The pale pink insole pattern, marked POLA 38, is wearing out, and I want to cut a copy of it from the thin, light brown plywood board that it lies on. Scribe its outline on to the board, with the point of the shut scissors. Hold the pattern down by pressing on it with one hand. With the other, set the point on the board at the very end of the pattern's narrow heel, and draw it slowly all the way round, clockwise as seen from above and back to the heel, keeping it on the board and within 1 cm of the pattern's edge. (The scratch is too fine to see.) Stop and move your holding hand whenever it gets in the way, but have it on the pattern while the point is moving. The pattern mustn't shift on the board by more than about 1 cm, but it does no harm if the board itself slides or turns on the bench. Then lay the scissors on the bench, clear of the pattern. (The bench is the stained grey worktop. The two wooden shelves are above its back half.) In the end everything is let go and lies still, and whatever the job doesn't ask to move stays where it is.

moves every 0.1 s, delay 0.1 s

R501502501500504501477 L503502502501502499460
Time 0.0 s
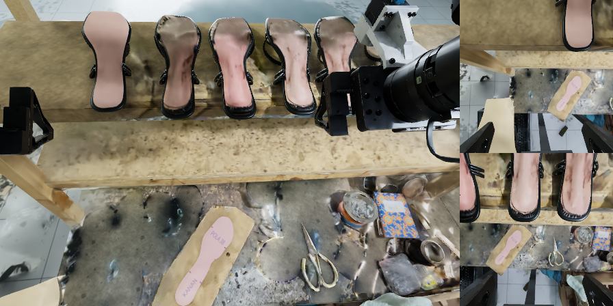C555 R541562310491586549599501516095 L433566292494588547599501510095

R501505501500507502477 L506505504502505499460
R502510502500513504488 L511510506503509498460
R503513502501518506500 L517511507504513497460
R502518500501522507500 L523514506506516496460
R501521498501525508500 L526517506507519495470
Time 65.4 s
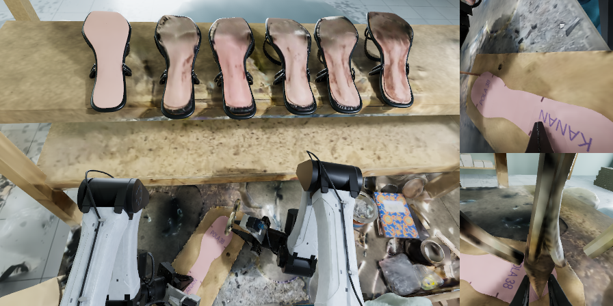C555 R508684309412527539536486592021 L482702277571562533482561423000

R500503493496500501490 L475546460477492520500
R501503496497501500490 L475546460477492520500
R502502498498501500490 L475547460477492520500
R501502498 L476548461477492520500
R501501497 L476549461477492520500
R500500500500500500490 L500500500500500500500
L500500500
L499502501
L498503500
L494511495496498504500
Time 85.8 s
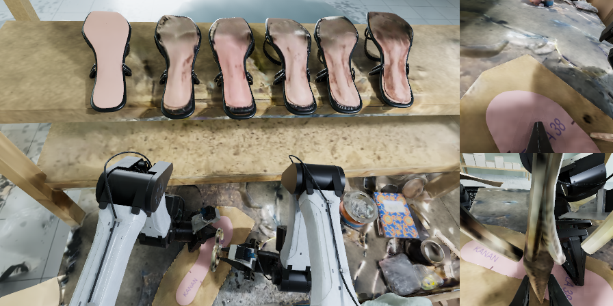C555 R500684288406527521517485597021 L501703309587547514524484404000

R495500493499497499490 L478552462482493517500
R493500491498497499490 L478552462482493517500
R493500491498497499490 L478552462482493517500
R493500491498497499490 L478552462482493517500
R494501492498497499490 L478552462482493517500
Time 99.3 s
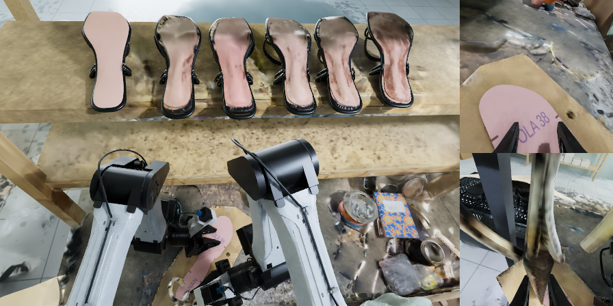C555 R487667259414544473463485592021 L498700305587546516529477407044

R552518497499507469490 L472475496498492497500
R553518498498507470490 L476472495498494500500
R554518497498506470490 L479472492498495502500
R542515493496503477490 L486481491498497502500
R541514492496502478490 L486484488498497503500
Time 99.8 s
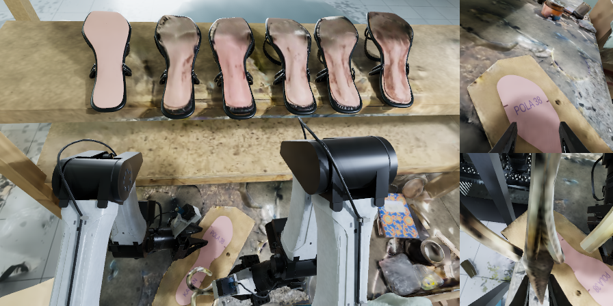C555 R503671265429570488474490596021 L489690302585547523538472412046

R543513494495503477490 L484486487496496504500
R539511495496503480490 L485487491498496504500
R542510497496504479490 L489491496499497503500
R544510496495504479490 L494499499
R540509495494504480490 L496502499
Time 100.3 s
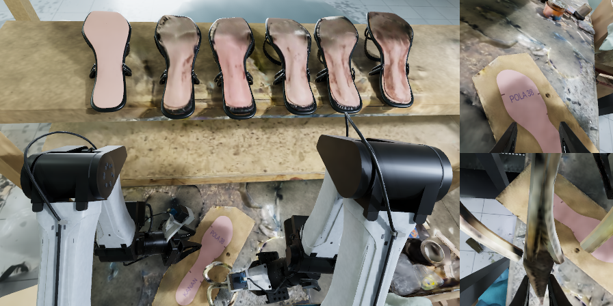C555 R516674268445583494481494598021 L485684298583551524543470415046

R542509498495504480490 L496502500
R544509499495504479490 L497501500
R542508499495504481490 L497501501
R545508503496505480490 L497501500
R546509505496505479490 L498501501
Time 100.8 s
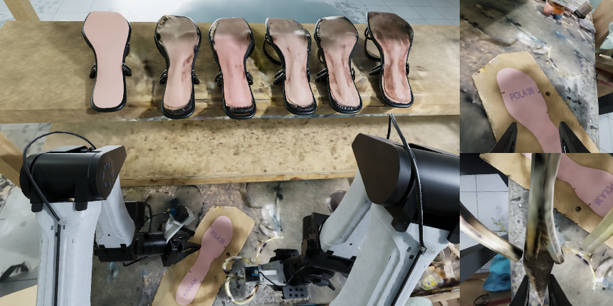C555 R530677272463593499489497599021 L484684298582551524543470415046

R543508503496505480490
R545510505496505480490
R547512507497506480490
R546513508497506480490
R545521506496506480490
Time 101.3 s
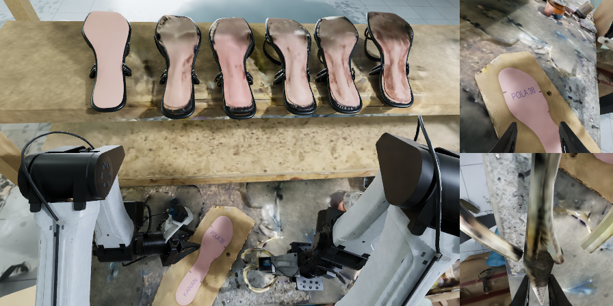C555 R544680277483598503498497600021 L484684298582551524544471415046

R543528502495506481490
R541530501494507481490
R533522500496506484490
R527521501496505486490
R522522498496505488490
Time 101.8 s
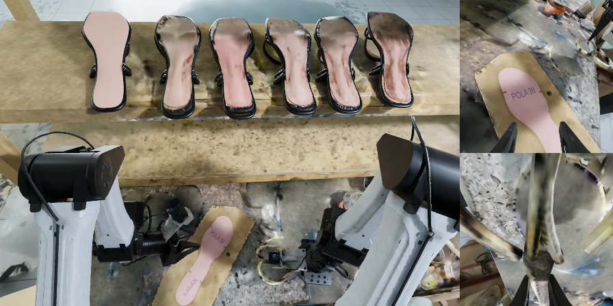C555 R557689282501600503505497600021 L484684298582551524544471415046

R520524495495505490490
R517521493495504491490
R516517493495504491490
R514515494495504492490
R513514493495503492490
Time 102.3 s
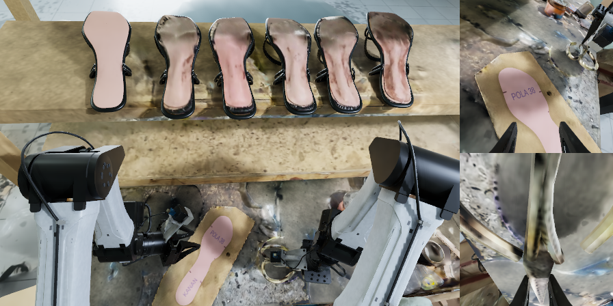C555 R560696283506600501508498600021 L484684298582551524544471415046

R511514492495503493490
R511514490495503493490
R510514490495503493490
R509511490495503494490
R508508490495502495490
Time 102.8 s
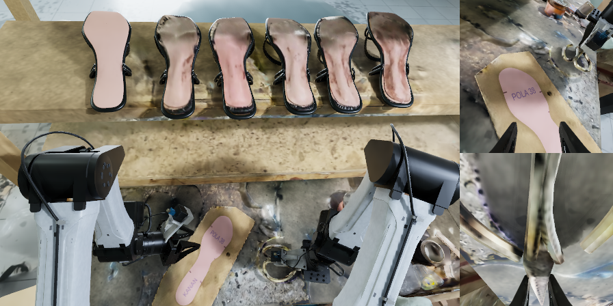C555 R562699283510600501510498600021 L484684298582551525544471415046

R507506490495502495490
R507506490495502496490
R506506489495502496490
R506506489495502496490
R504505489495501497490
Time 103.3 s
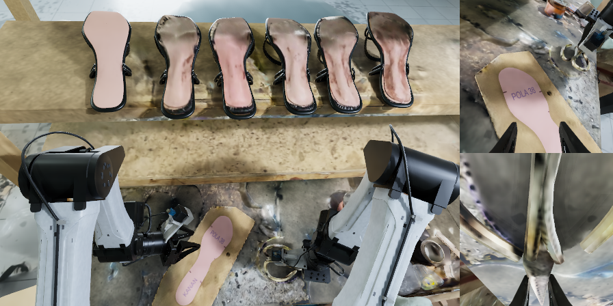C555 R564700283512599499511499599021 L484684298582551525544471415046

R503503492497501497490
R502501496
hold
hold
hold
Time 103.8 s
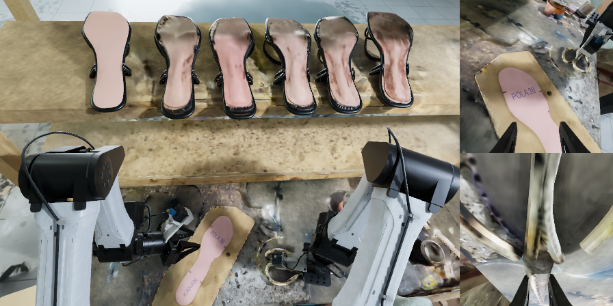C555 R565701281515599496512502599021 L484684298582551525544471415046

R498503501500499501490
R497506501500499502490
R495508501501499503490
R495506501501499503490
R496506502502499502490
R497507503
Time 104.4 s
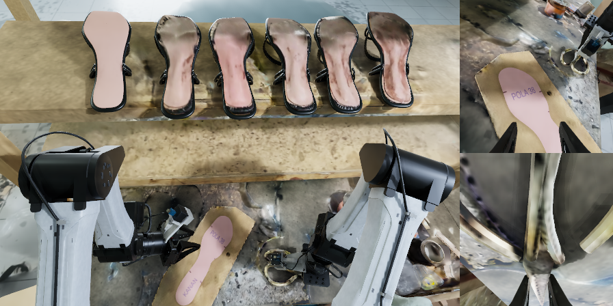C555 R564703281514599496512502599021 L484684298582551525544471415046

R497506503
R497506503
R497507504
R500500500500500500490
R500500500
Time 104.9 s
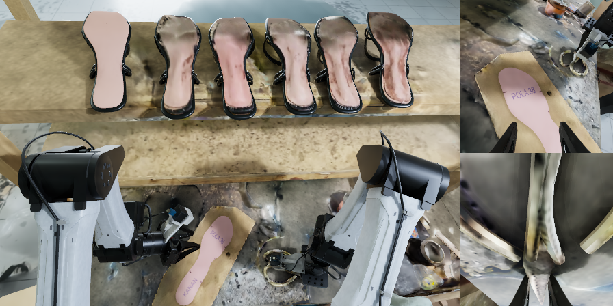C555 R564705281514599497512502599021 L484684298582551525544471415046

hold
R500499501
R499498500
R499497500
R499497500
R499497500500500500524
R499498501500500500524
R500498502501500500521
R500498502
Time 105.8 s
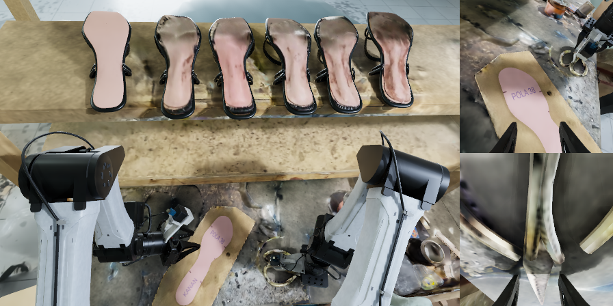C555 R564705281514599497513502599044 L484684298582551525544471415046

R501498502
R500498502
R501478502
R501458502
R501442502
R501440501
R498463495497500501500
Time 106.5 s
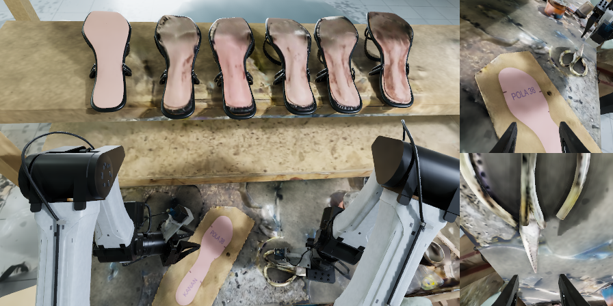C555 R565691283516599501512497599044 L484684298582551525544471415046

R495485487494500503500
R494501485493499503500
R495504488494500502500
R497503493497499501500
R498503495
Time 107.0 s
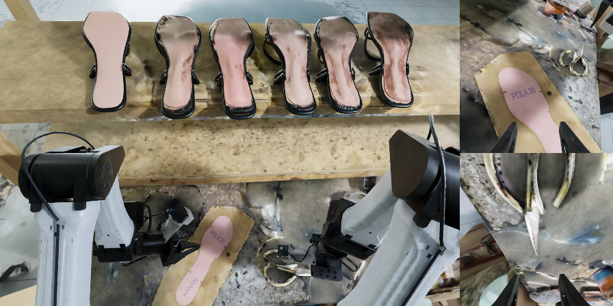C555 R565684282515599498513500599044 L484684298582551525544471415046

R499503496
R499503497
R499502498
hold
hold
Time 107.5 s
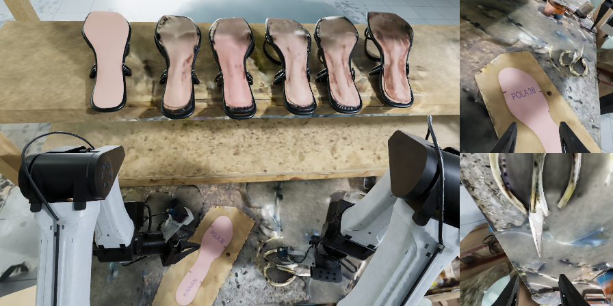C555 R564684281514599497512501599044 L484684298582551525544471415046

hold
hold
hold
hold
hold
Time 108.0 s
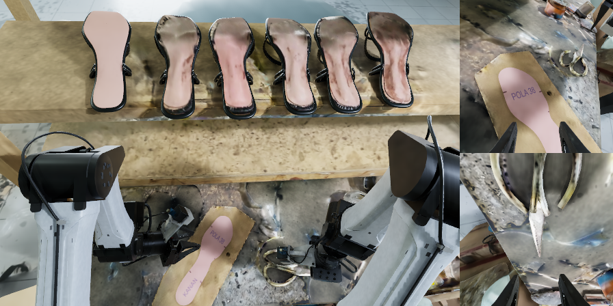C555 R564684281514599497512501599044 L484684298582551525544471415046

hold
hold
hold
hold
hold
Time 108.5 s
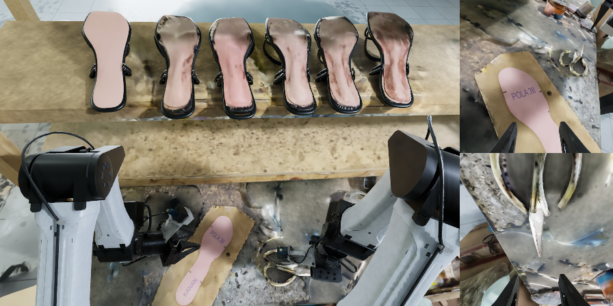C555 R564684281514599497512501599044 L484684298582551525544471415046

hold
hold
hold
hold
hold
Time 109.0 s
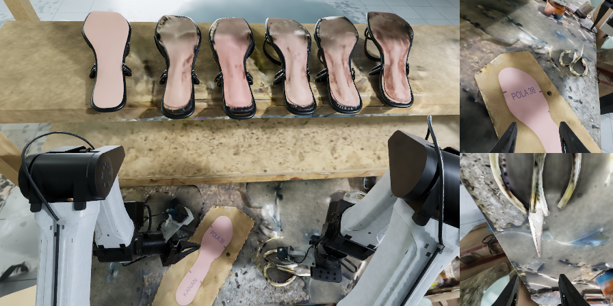C555 R564684281514599497512501599044 L484684298582551525544471415046

done
